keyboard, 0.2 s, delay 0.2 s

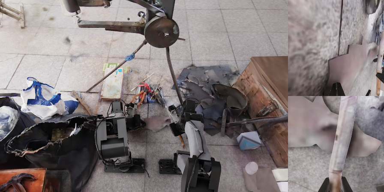R 174 886 334, -12 97 23, 90 1 43, 17. L 1 915 373, 74 64 22, 65 -76 3, 0. Camera 933, 0 86 52, 100 0 0

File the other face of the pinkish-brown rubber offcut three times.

R> f1 x17 L> a4 f8 s6 k2 j2
